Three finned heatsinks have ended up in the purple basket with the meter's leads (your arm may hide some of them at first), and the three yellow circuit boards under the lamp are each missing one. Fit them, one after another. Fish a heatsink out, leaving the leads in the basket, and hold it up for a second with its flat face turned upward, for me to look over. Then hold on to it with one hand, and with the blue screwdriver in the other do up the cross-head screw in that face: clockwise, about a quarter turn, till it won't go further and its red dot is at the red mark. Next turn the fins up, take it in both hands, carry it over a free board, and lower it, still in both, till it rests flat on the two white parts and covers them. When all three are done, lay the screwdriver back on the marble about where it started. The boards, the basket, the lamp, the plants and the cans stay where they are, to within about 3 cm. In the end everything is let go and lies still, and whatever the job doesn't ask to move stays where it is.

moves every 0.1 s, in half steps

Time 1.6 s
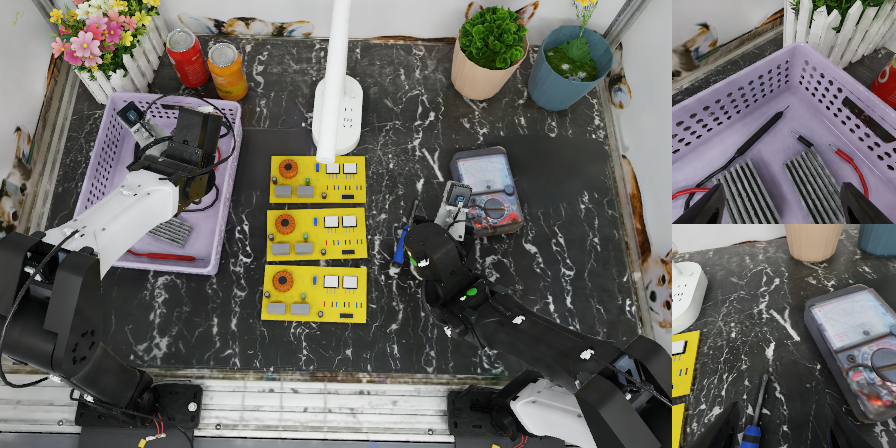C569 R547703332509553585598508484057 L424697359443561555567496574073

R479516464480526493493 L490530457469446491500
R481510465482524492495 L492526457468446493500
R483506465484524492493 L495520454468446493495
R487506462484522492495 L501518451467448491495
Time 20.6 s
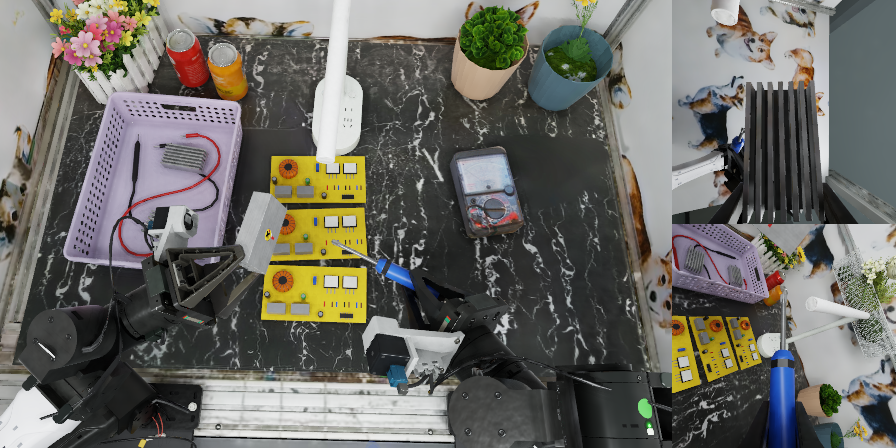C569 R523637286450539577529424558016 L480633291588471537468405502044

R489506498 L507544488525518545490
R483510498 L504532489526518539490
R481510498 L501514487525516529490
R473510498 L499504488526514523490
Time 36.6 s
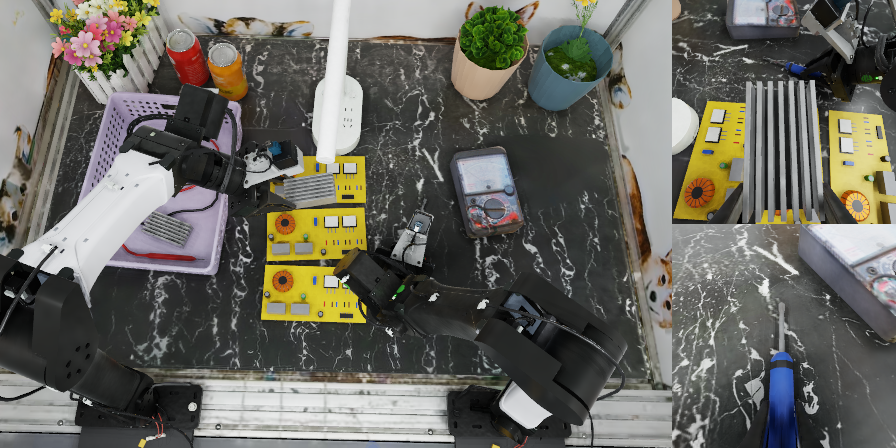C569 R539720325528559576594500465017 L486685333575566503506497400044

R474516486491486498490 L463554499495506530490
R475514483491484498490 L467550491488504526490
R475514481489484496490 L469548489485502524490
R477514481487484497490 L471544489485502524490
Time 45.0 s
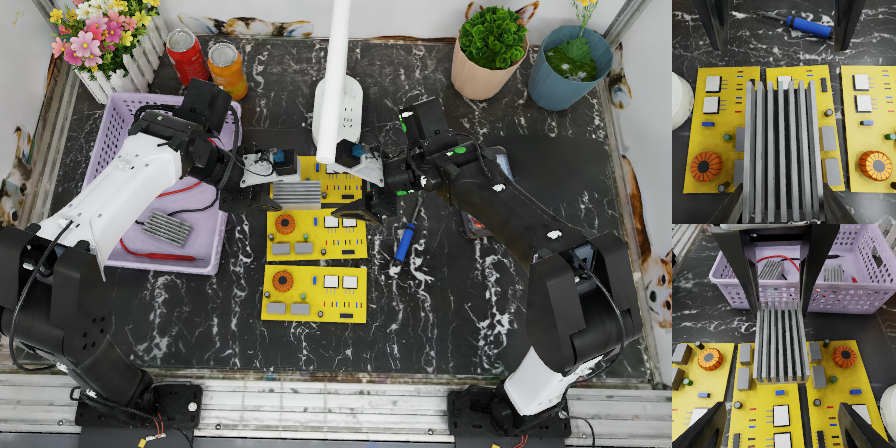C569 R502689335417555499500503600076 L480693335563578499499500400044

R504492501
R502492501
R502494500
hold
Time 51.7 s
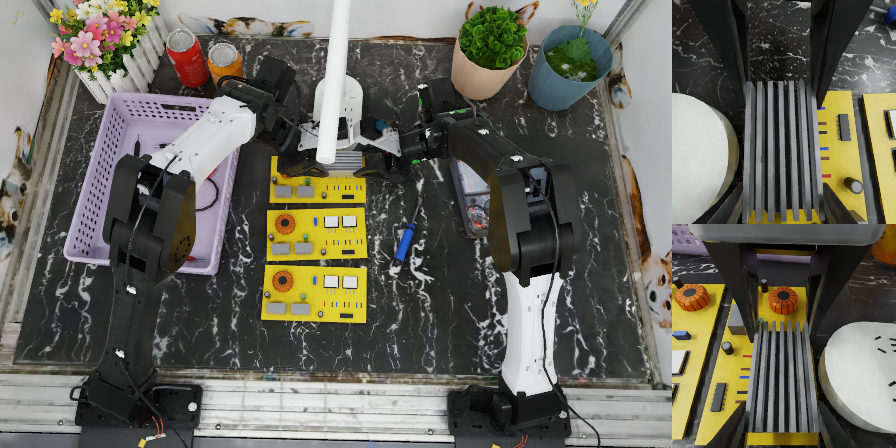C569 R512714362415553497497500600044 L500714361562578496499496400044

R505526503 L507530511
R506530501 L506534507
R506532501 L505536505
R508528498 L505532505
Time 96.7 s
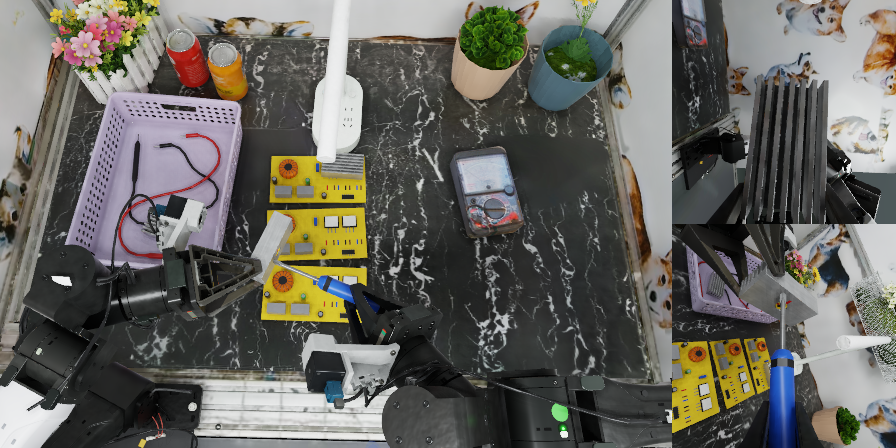C569 R507642282444539573527425561016 L481645290597505523505400501046

R512512505505504495490
R512508505505504495490
R512502505505504497490
R512496505
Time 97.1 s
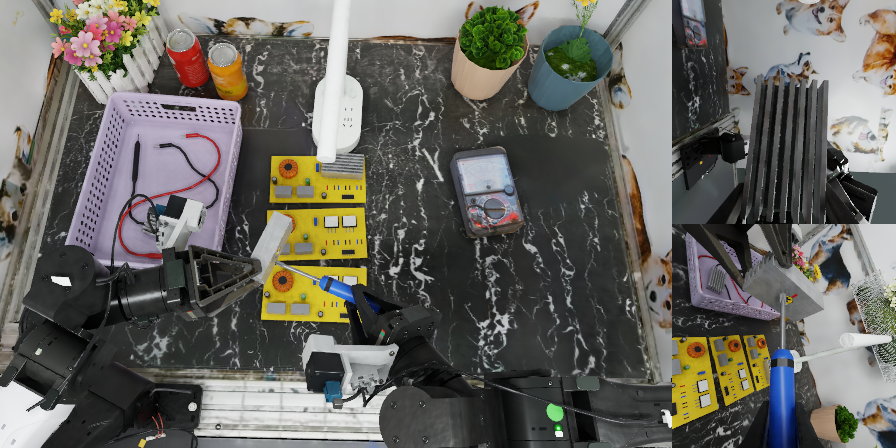C569 R508644283445540574526424560016 L481645290597505523505400501046

R509496504
R505500503
hold
R500504500
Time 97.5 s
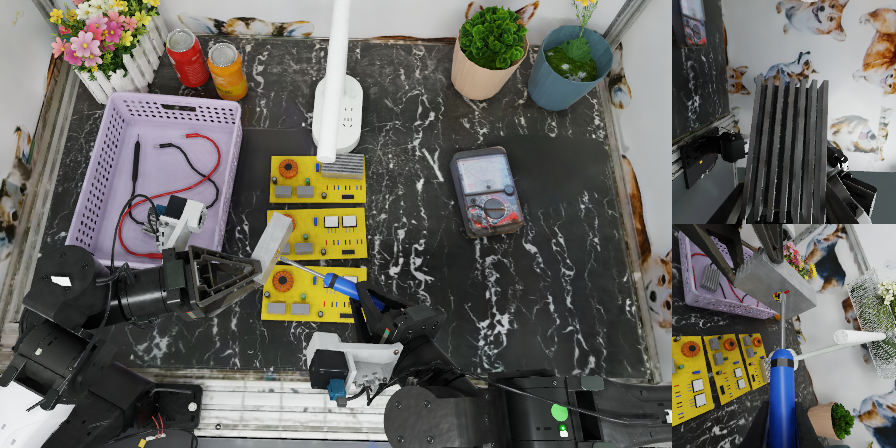C569 R509643283446538575527423558016 L481645290597505522505400501046

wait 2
R497506503
R495510505
R491510506
R489508507
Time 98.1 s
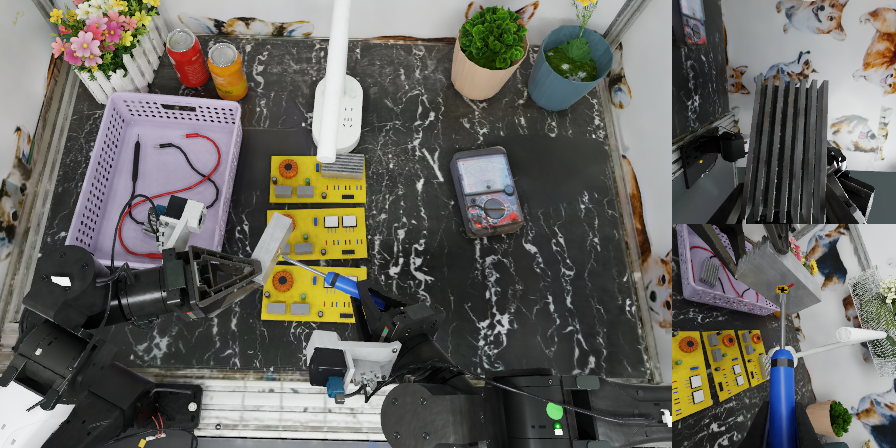C569 R509645284448539576525422558016 L481645290597505522505400501045

R485502506
R484502502497496503490
R484500500497496503490
R485500495497496503490
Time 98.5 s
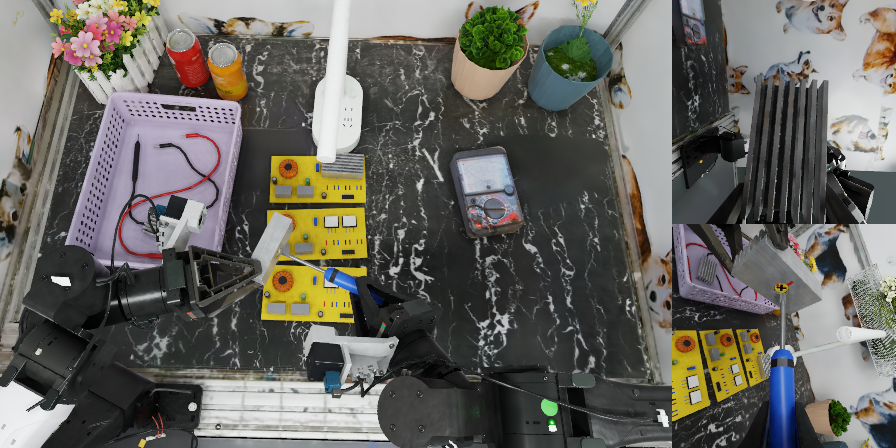C569 R509645286449539576525422557016 L481645290597505522505400501045

R486498495497496505490
R488496495495496505490
R489496496495496505490
R489496496497496505490
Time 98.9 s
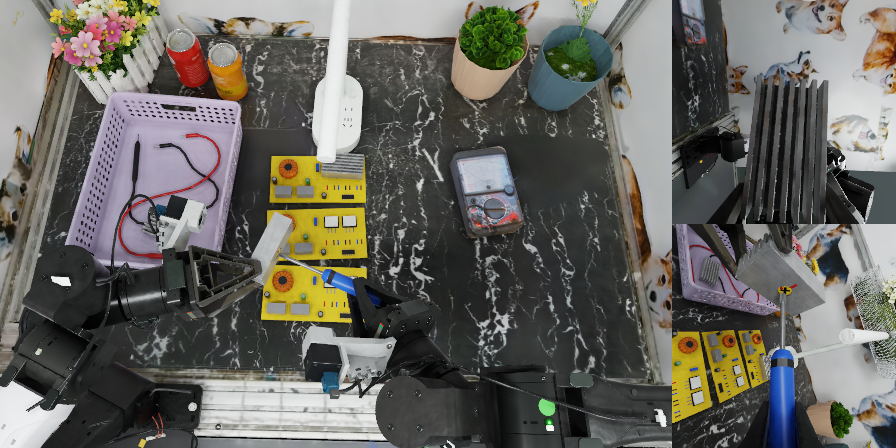C569 R508646285448540576525422558016 L481645290597505522505400501045

R491494498
R496494499
R498496499
R498496499
R498496499
R498496499
R498496499
R498496499
R498496499
R498496499
R498496499
R498496499
R498494500
R497494503499500504490
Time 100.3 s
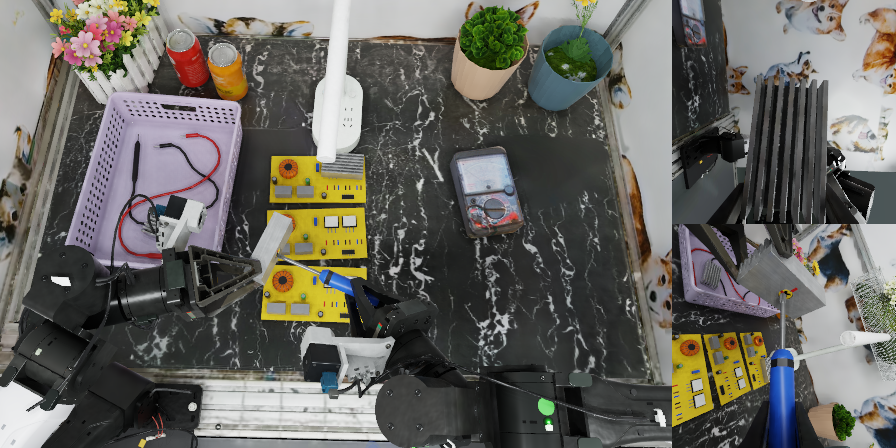C569 R507645285447540575525423559016 L481645290597505522505400501045

R497492503
R497492503499500506490
R497490503499502506490
R497490503499502506490
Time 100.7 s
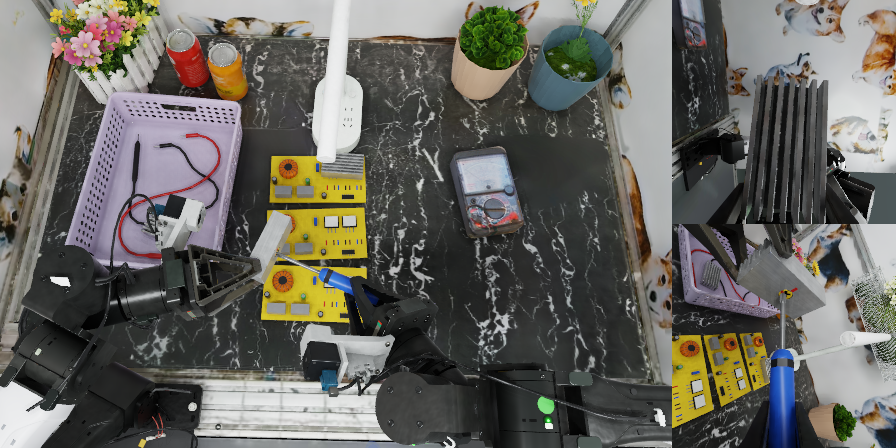C569 R507645285447540575526423559016 L481644290597505523504400501045

R497492503499502506490
R497492503499502506490
R495492503499502506490
R494492501
R494494501
R494494501
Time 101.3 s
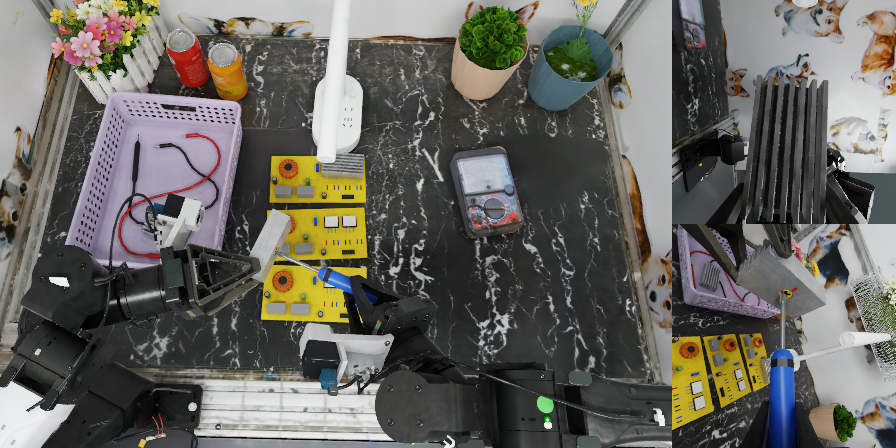C569 R507645286447539575527424559016 L481644291597504524504400500045

R496494501
R496494501
R496494501
R496494501
R496494501
R496494501
R498494500
R498494500
R498494500
R498494500
R498494500
R500492502
R503490503501502504490
R503490503
R505488505501502506490
R505486505501502506490
R506486507501502506490
R508486506502502508490
R508484506502502508490
R510486506501502506490
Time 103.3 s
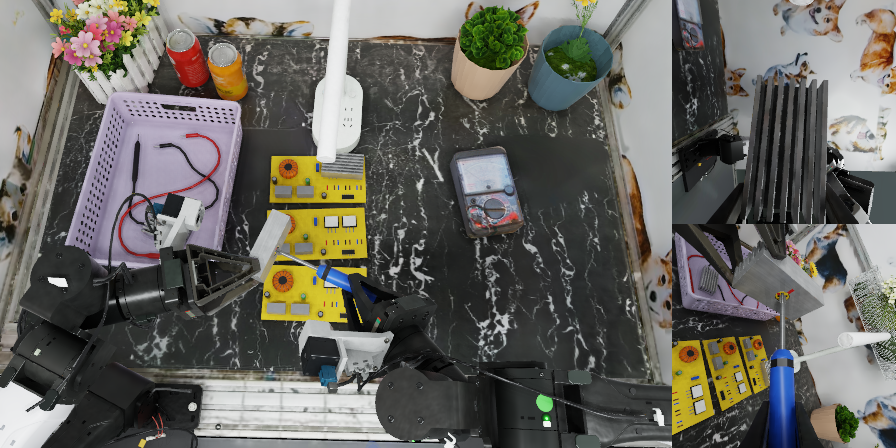C569 R507644286446539575528425559016 L481644290597504523504400499045

R510488506501504504490 L500506502
R510488506 L500506502
R510488506503504503490 L500506502
R510488506503504503490 L500506502
R512488505503504503490 L500506502
R510488506 L500506502
R510488506 L500506502
R510488506 L500506502
R510488506 L500506502
R510490506 L500506502
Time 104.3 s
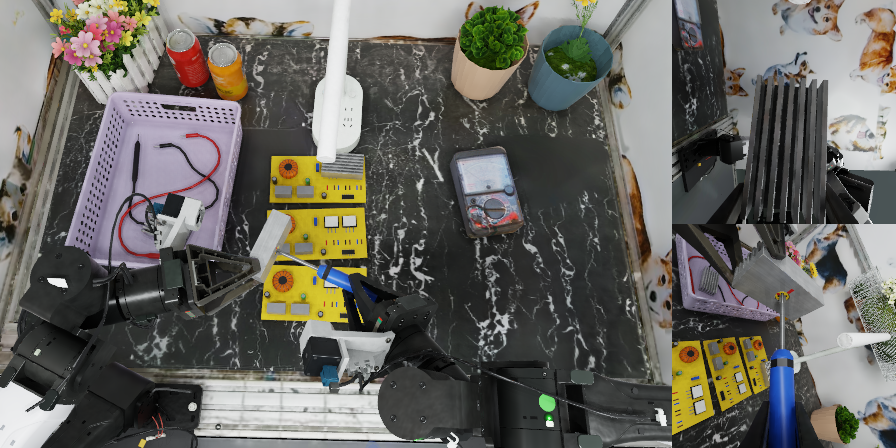C569 R507644286446538575528425559016 L481643290597503523504400499045

R508490506 L499508502
R508492506 L499508502
R507492504501504504490 L499508502
R507492504 L499508502
R507492504 L499508502
R507492504 L499508502
R505494505 L499508504
R505494505 L499508504
R505494505 L499508504
R505494505 L499508502
R505494505 L500508502
R505494505 L500508502
R505494505 L500506502
R505494505 L499506502
R505494505 L500504502
R505494503 L500504500
R505494503 L500504500
R505494503 L498504500
R505496503 L499504502
R505496503 L500504500
R503496503 L500504500
R503496503 L500504500
R503496503 L499504502
R503496503 L500504500
R503496503 L500504500
R503496503 L500506500
R503496503 L499506502
R503496503 L499506502
R503496503 L499504502
R503498503 L498506500
R499498504 L500506500
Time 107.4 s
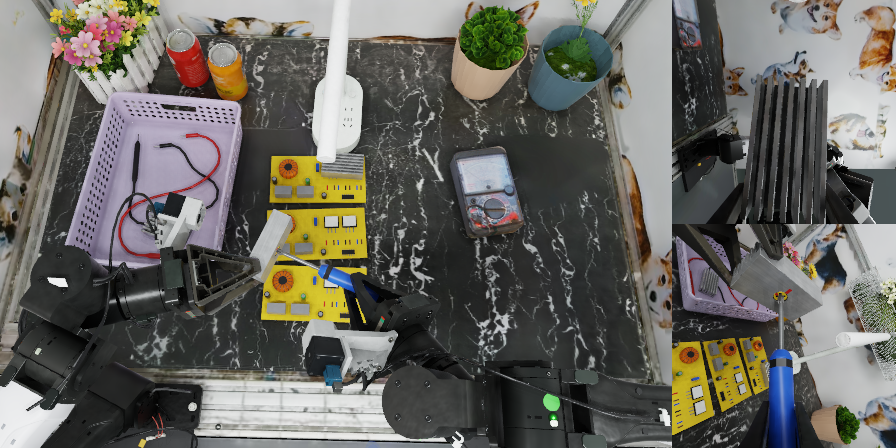C569 R507644286445538574529425560017 L481643290597503522504400498045

R495500503501502498490 L500506500
R495504503 L500506500
R493506504501500496490 L499506502
R490508502501498494490 L499506502
R490512500500496492490 L499506502
R490512500500496492490 L500506500
R488514501502496489490 L500506498
R488514501487494497490 L500504498
R488514501470494503490 L498504500
R487512499457494508490 L498504499
R488512495449494512490 L499504496
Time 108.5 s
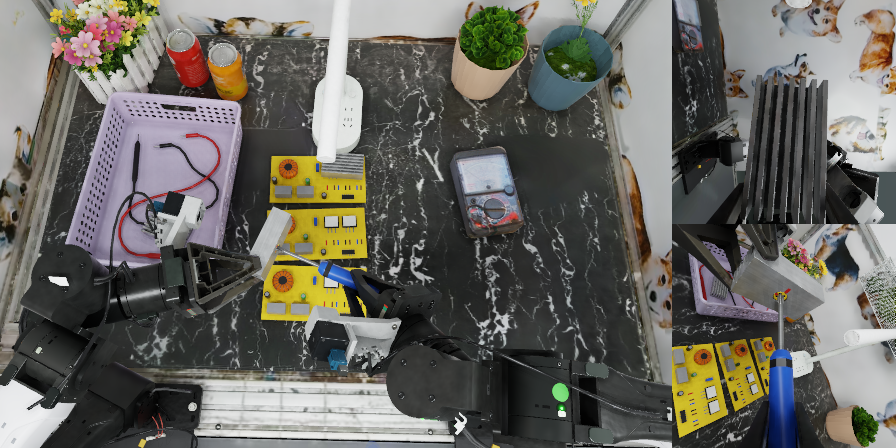C569 R507644287443545568531435569017 L481643291597503523504400499045

R488514495446494515490 L501504494
R488516493445494517490 L501504494
R488516493444494515490 L499504494
R488516493444496515490 L499504494
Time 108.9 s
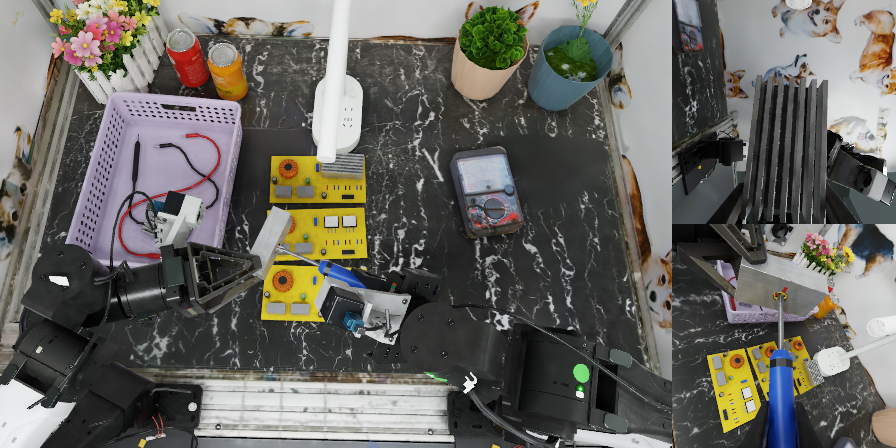C569 R507644287437554555536458583017 L481643291597503523504400499045

R488516493444494515490 L499504494
R488516493443494518490 L498504492
R488516493443494518490 L498504492
R488514493442494516490 L500502492
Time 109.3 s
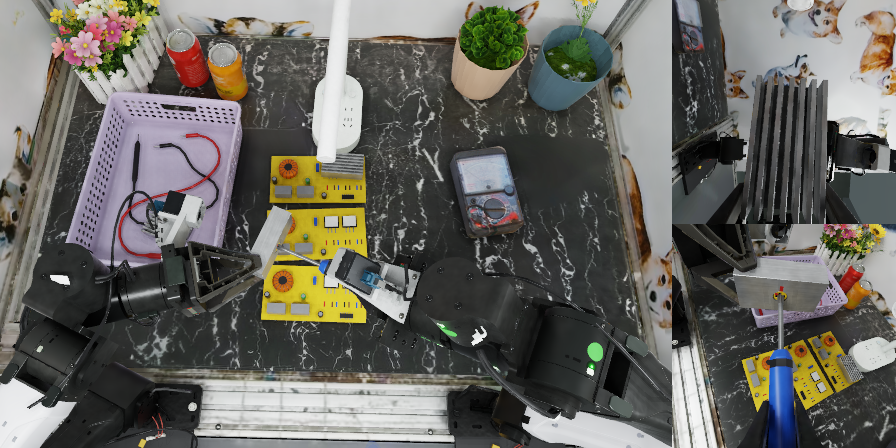C569 R507644287430559540539485591017 L481644291597504524504400499045

R488512493442494516490 L500502490
R488512493440492516490 L498502490
R490512492441492518490 L498500490
R488512493441492518490 L498500490
